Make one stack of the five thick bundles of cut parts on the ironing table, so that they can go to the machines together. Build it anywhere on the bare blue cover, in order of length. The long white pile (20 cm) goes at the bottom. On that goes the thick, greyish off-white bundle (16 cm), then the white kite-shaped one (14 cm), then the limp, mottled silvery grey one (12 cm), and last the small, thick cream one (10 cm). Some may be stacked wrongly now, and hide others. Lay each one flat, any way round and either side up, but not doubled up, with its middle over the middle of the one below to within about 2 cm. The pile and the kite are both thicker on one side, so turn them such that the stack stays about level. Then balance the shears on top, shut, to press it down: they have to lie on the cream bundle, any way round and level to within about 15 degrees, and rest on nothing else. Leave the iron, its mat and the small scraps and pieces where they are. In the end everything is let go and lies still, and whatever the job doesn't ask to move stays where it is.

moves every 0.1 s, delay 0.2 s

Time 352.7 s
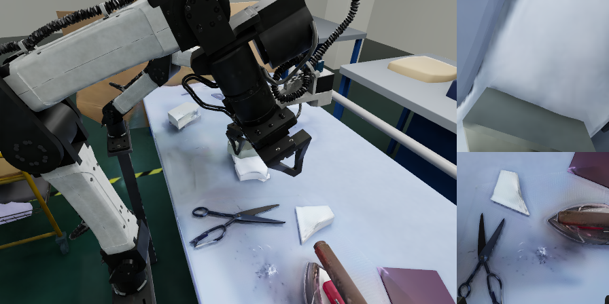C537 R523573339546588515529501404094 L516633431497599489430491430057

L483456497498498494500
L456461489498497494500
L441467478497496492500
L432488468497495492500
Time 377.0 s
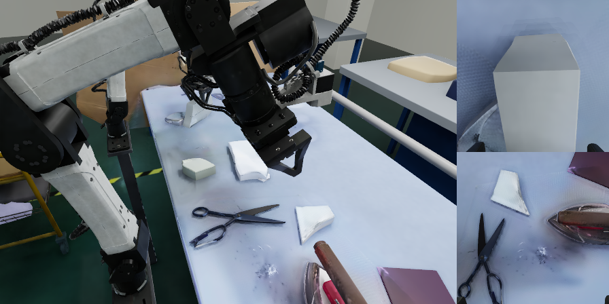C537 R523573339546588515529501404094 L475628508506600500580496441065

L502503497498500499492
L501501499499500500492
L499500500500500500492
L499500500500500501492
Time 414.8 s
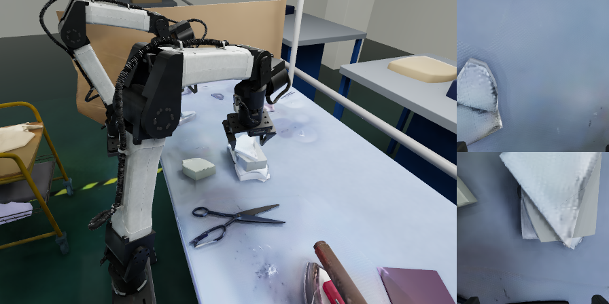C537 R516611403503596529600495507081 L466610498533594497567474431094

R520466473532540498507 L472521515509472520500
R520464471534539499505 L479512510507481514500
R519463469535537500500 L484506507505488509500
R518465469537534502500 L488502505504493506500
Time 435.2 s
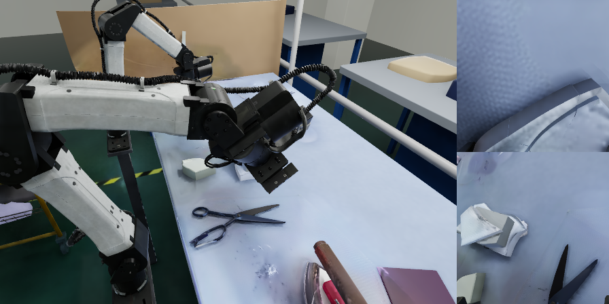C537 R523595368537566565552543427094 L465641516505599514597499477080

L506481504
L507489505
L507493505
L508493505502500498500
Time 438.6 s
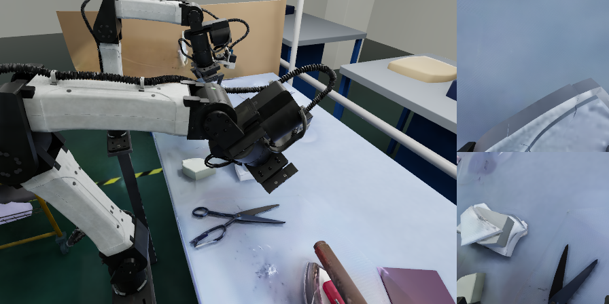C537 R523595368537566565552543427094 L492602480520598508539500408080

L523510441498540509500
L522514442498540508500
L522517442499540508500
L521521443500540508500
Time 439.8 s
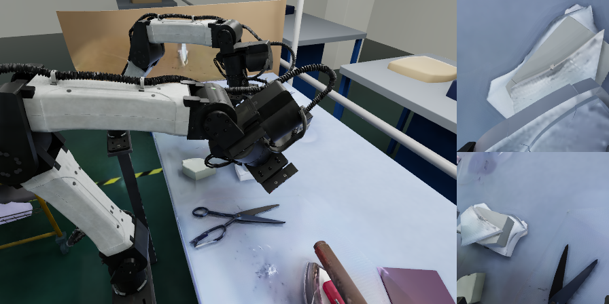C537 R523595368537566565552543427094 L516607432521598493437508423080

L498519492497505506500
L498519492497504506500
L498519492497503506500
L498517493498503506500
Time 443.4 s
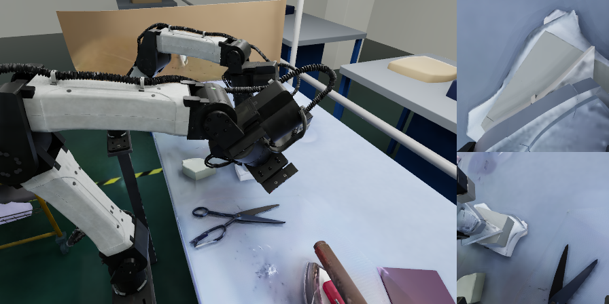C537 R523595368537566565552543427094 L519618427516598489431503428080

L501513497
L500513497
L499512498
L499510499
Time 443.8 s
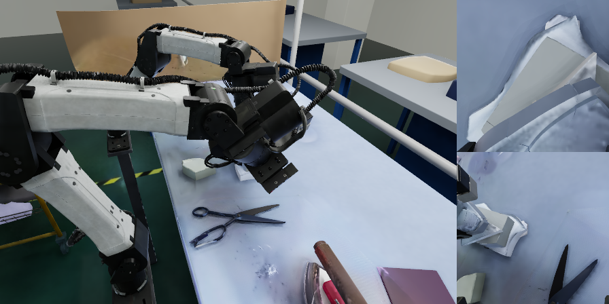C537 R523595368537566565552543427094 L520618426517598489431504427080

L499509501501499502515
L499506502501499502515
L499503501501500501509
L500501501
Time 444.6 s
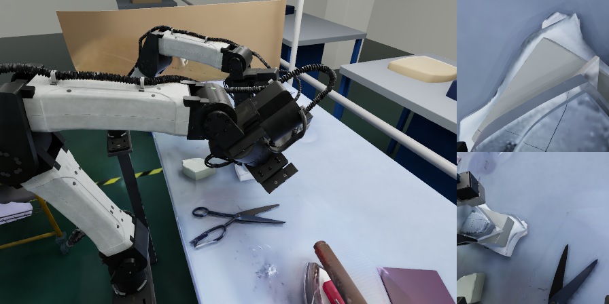C537 R523595368537566565552543427094 L519621426515598489432503427094

L500498501
L500497500
L501497500
L501497500
L500498500
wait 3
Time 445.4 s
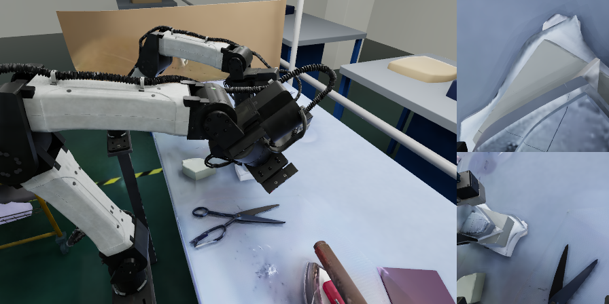C537 R523595368537566565552543427094 L520621426516598489432503427094

hold
L498489501
L498478501
L492459500498500497500
L484448499497500495500
L454454495495501496500
L432451490492501493500
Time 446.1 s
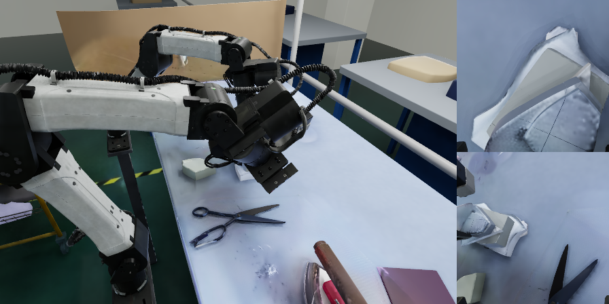C537 R523595368537566565552543427094 L521615425519598488432504427094

L417462484490501491500
L425474476487500488500
L438500475488499491500
L448520477489498495500
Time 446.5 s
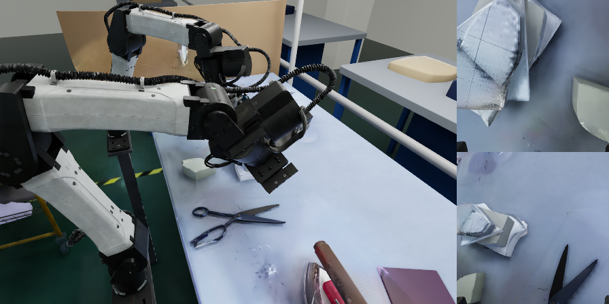C537 R523595368537566565552543427094 L492605424518597486429503430094

L467528481491497498500
L482526485493496500500
L498510487492496497500
L503500490492497496500
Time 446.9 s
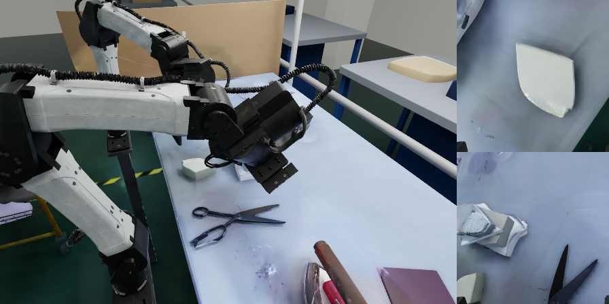C537 R523595368537566565552543427094 L476616421515598484428500430094

L503496492493498496500
L501495493494498497500
L500496494495499498500
L499496495495499498500
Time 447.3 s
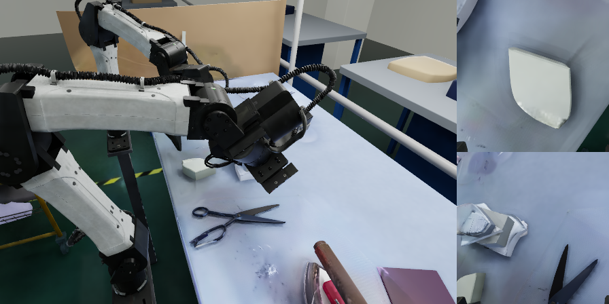C537 R523595368537566565552543427094 L477617420517597483429500429094

L499495496495499498500
L499495497496499498500
L500494498497500498500
L501497499
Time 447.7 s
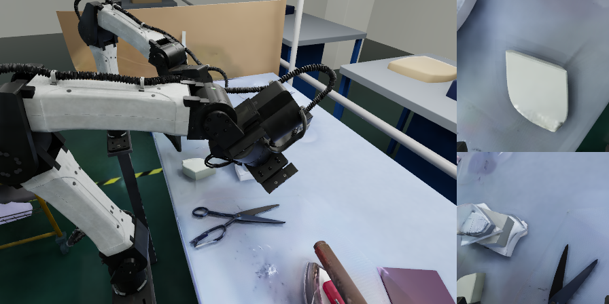C537 R523595368537566565552543427094 L476616419518596480430498428094

hold
hold
hold
hold
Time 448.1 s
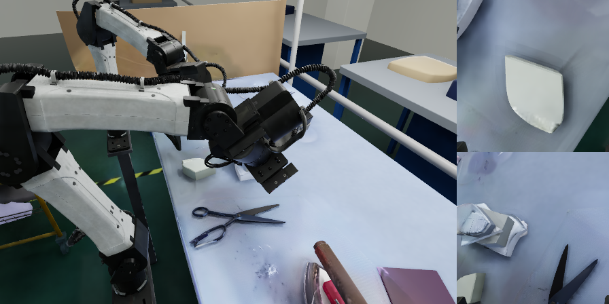C537 R523595368537566565552543427094 L476615418519596478430497428094

hold
L505515495501499501500
L510529489
L512543488501498501500
L512554489502497502500
L509549493502497501500
L509539495
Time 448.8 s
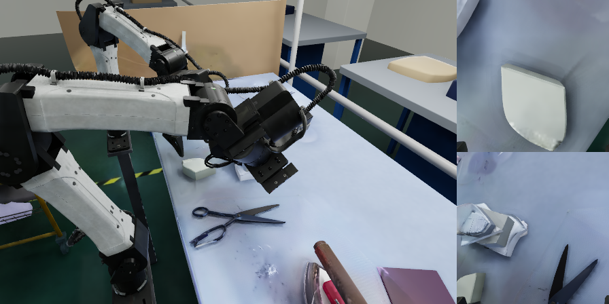C537 R523595368537566565552543427094 L478624416518596478431497428094

L509529497
L508525498
L506522499
L504520500
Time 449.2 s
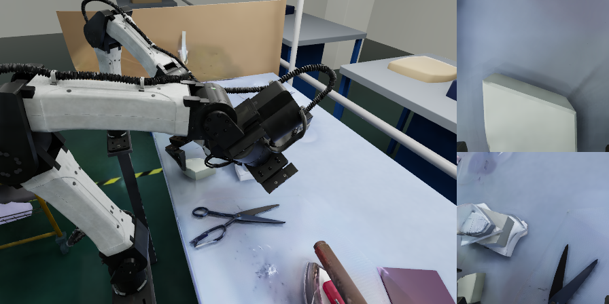C537 R523595368537566565552543427094 L479632415520595477431497427094

L503517501
L502515502
L501513502503499502495
L500513503503499502495
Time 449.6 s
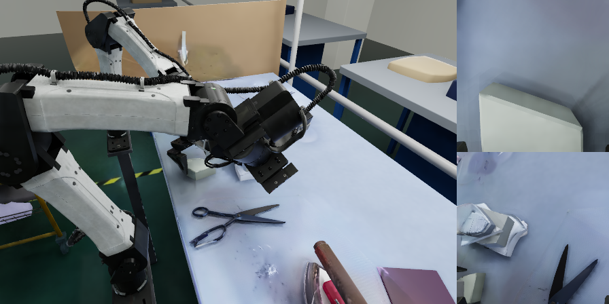C537 R523595368537566565552543427094 L480634414521595476431497427094

L499513503503499502490
L499511503503499502490
L500506502502499501490
L501503501501499500490
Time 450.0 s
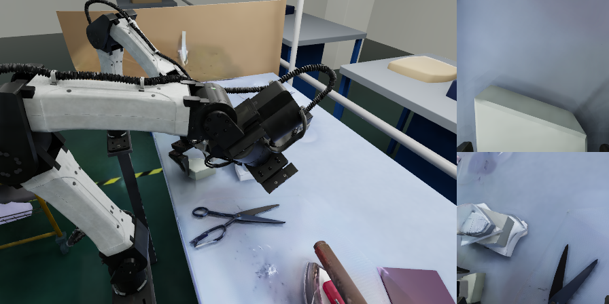C537 R523595368537566565552543427094 L480637415519596478432496427081

L501500501501500499490
L501499501501500499490
L500500501501500500490
L500500500500500500490
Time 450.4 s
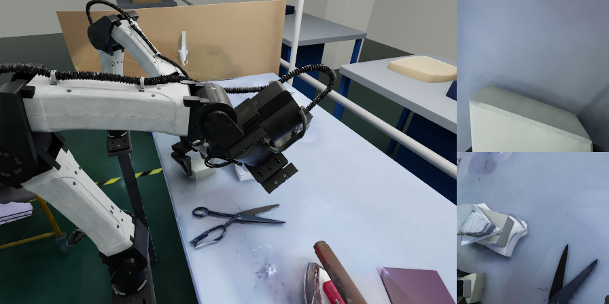C537 R523595368537566565552543427094 L480638415519596478432497427066

L500500500500500500490
L500500500500500500490
L500500500500500500490
L500500500500500500495
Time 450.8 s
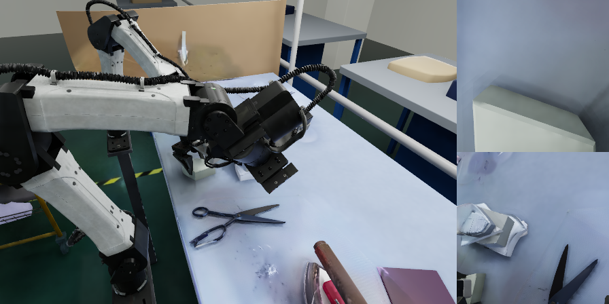C537 R523595368537566565552543427094 L480638415519596479432497427057

L500500500500500500495
L500500500500500500495
L500500500500500500505
hold
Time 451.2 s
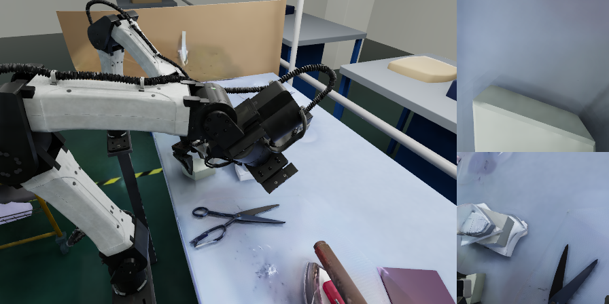C537 R523595368537566565552543427094 L480638415519596479432497427057

hold
L500491500
L500481500
L501460501
L503438500
L510417503500499498500
L512406508500498498500
L519409518501497499500
L524419529503495502500
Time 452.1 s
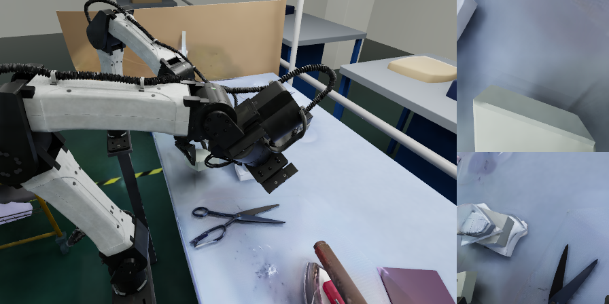C537 R523595368537566565552543427094 L485620412522595477432498427057

L536441538504494504500
L543467540506495507500
L543498540507496509500
L540513537506497508500
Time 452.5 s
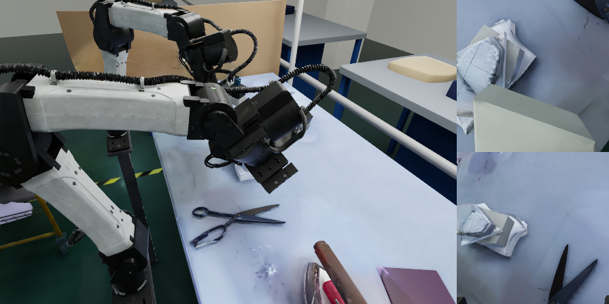C537 R523595368537566565552543427094 L503595418531592478439501420057

L524521528505499507500
L515522519503501504500
L503512511502502502500
L500503506
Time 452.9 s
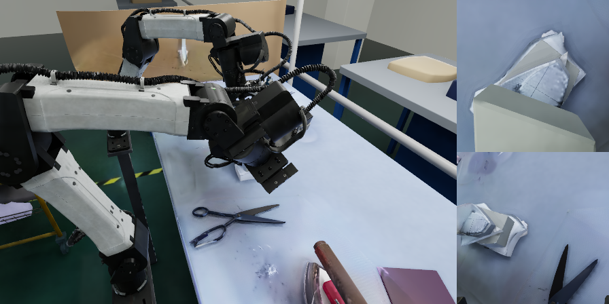C537 R523595368537566565552543427094 L516602427526595484444501417057

L500500505
L501498504
L502498504
L501498504
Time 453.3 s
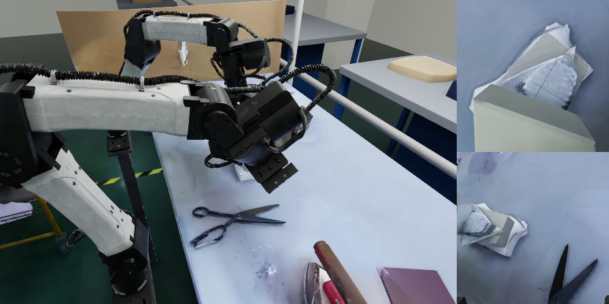C537 R523595368537566565552543427094 L516604428524596484443501418057

L501498504
L501498503
L501498502
L500498500
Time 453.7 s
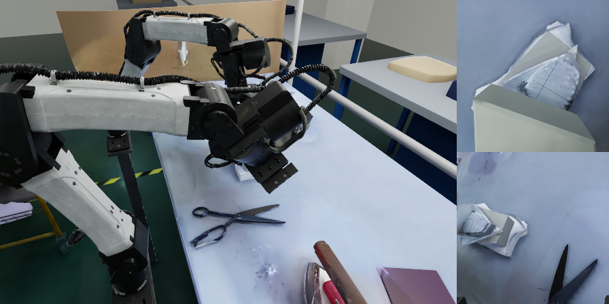C537 R523595368537566565552543427094 L516604429524596484443501418057

L500498499
L500497499
L500497499
L500497499
L500497500
L500497500
L500497500
L500497500
L500497500
L500497500
L500497500
L500497500
L500498500
L500498500
L500498500
L506508496
L513518491
L513524491
L510531492
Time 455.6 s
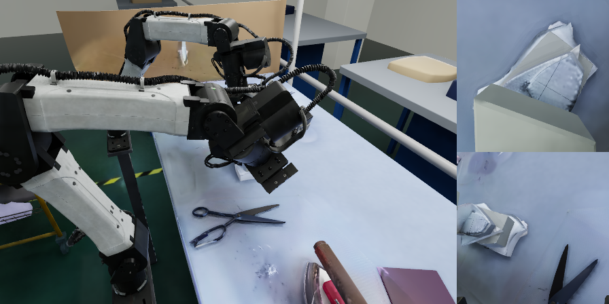C537 R523595368537566565552543427094 L517604429525595484442502418057

L507535494
L503536495501500504500
L503528495501500504500
L502523495501500503500
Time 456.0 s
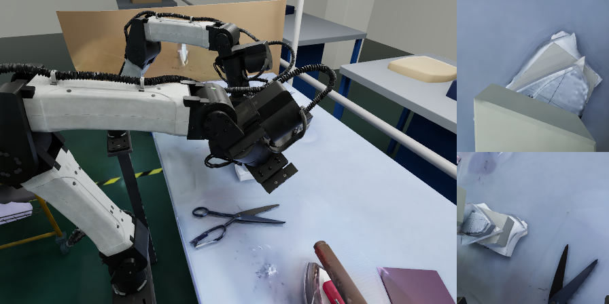C537 R523595368537566565552543427094 L519607428527595483442502418057

L501522496501500504500
L500522496501500504500
L500522496501500504500
L499522496501500504500
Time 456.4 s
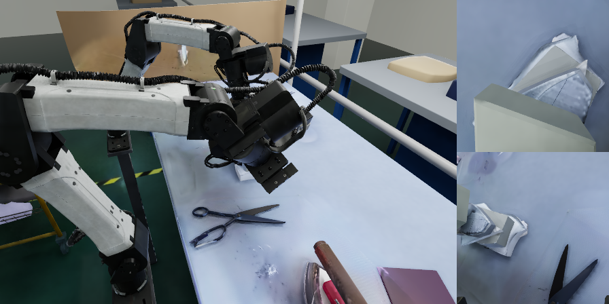C537 R523595368537566565552543427094 L520607428528594483442503418057

L499520497501500504500
L499515497501500504500
L499507498500500502530
L500500499500499500530
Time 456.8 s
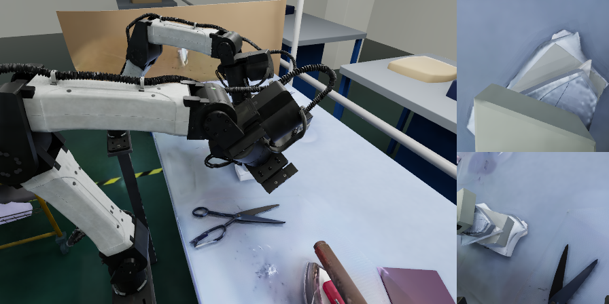C537 R523595368537566565552543427094 L520613427525596484442501419057

L500496500500499499517
L500496500
L500496500
L500496501
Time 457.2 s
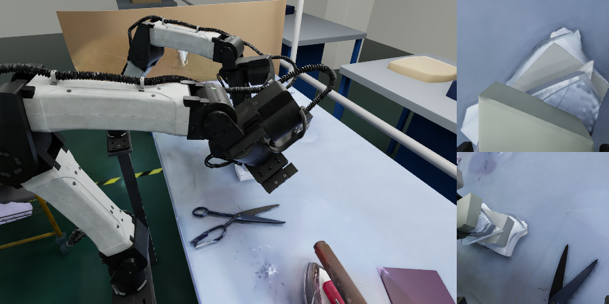C537 R523595368537566565552543427094 L520614427524596484442501418086

L500496501
L500496501
L500496501
L500496500
L500496500
L500496500
L500496500
L500497500
L500497500
L500497500
L500497500
L500497500
L500497500
L500497500
L499497500
L499498500
L499498500
L499498500
L499498500
L499498500
L499498500
L499498500
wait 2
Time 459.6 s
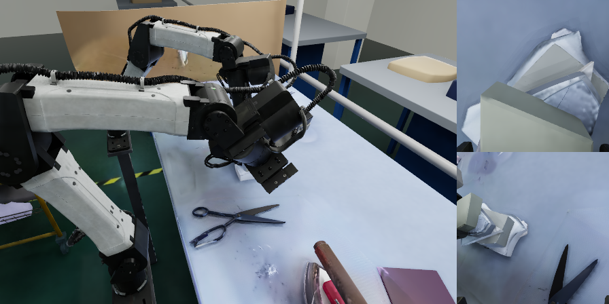C537 R523595368537566565552543427094 L520614427525596485443502418086

hold
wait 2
R492515501494502503500 L499491501
R483530502489504506500 L498480501
R473549502482508510495 L495461505498497498500
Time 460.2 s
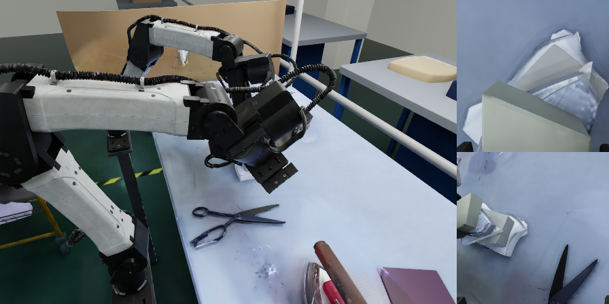C537 R523595368537566565552543426094 L520613427525596484443502418086

R469558499477512511495 L489450509496493498500
R471559495474517510493 L475457528492486496500
R474559492471520509493 L466463543489480493500
R479555490471522507493 L460476558486476491507
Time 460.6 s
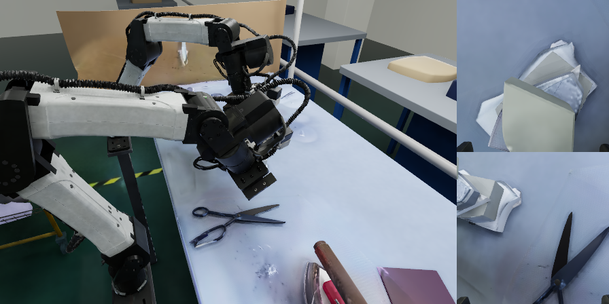C537 R511612371528582550545534418088 L518598428531593483446502416086

R483553489471522506493 L471481559482475486507
R489546486474521504493 L478491553480477485505
R492538485477520503493 L481495550478480485500
R498521485484515500493 L482497549477482485500
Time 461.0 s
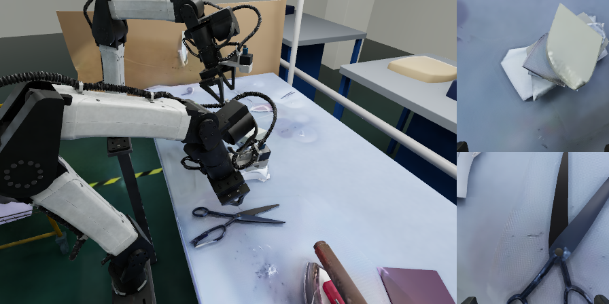C537 R502628372524594523532515407077 L500589452543588483471496404093

R501512485489511499493 L480496549477483484500
R502506486492507498493 L480497546476485484500
R501505488493505499495 L481499542476487484500
R500505489494503499500 L488502531479492486500
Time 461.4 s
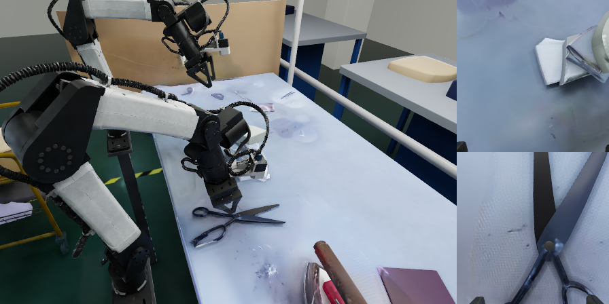C537 R501632371525596512522506403066 L488588473559579481496479402094

R499505490494502500500 L494505520481495487500
R498505491495502500500 L503503506486501490500
R497505493496501501500 L507501499491503492500
R497504495497500501500 L510498495495504493500
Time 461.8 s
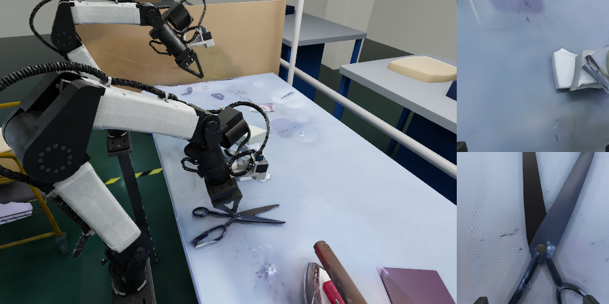C537 R502632370527596509520503402064 L481589485568570477507463408094

R497503497 L509501496496504494500
R498502498 L508502497497503495500
L507503498497503496500
L506502499498502497500
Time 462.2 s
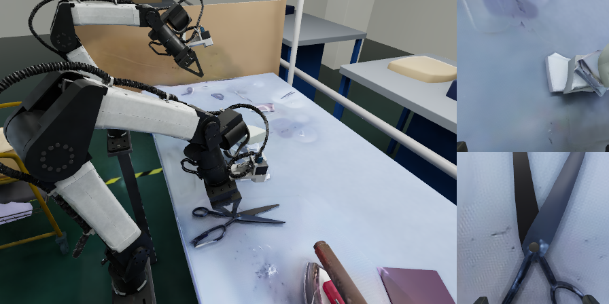C537 R502633368527596506520501402064 L482588484570566474504460408094

L505501501498501498500
L503503501
L502504501
L501505501
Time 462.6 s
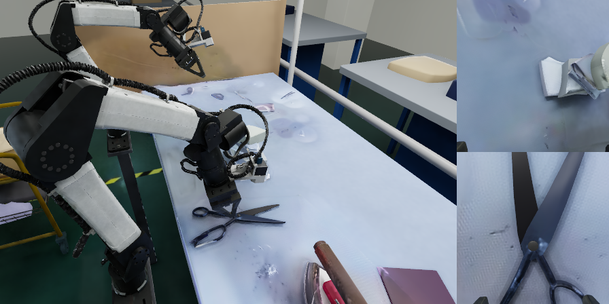C537 R501633368527596506520501402064 L483587484572563472501458409094

L501504501
L500504501
L499502501
hold
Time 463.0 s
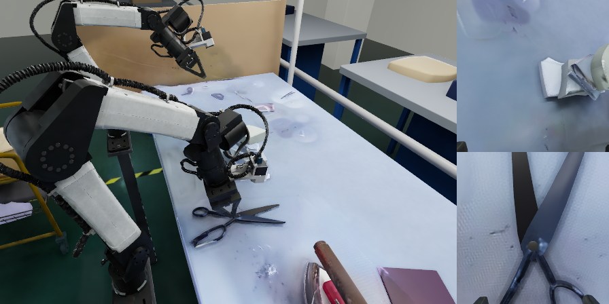C537 R501633368527596506520501402064 L483588484572563471501458409094

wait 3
R503510502
R506521503
R506527503
R508525507
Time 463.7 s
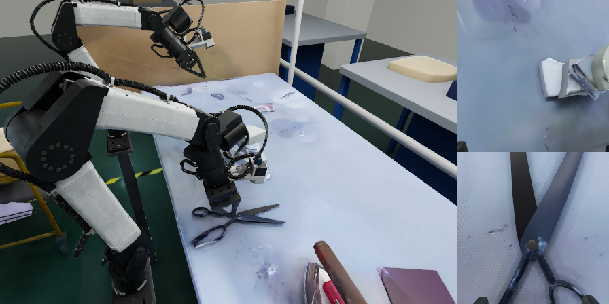C537 R501636367525597504520499402064 L483588484572563471501458409094

R511516509504500496500
R512511510505500496500
R511508510505500496500
R509507508504501497500
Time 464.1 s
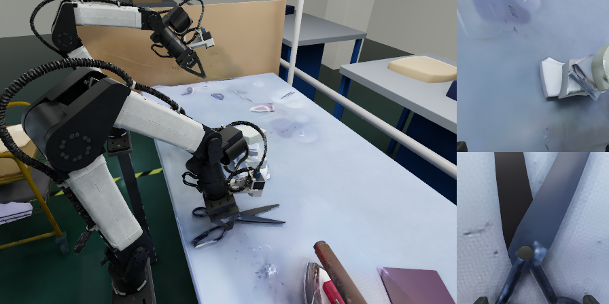C537 R500643367523597503521498402064 L483588484572563471501458409094

R508504507504501497500
R508501507503501497500
R508499506503501497500
R507499506503501498500
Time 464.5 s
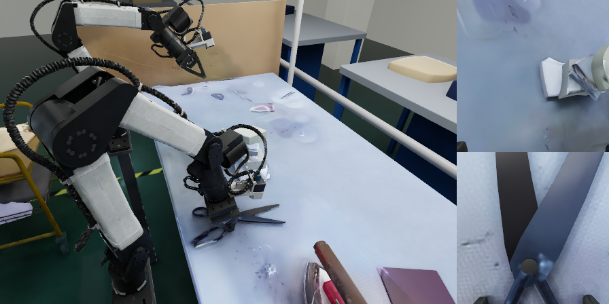C537 R501645367524597504521498402064 L483588484572563471501458409094

R507499505503501498500
R506499505503501498500
R505499504502501498460
R504499503502501499460
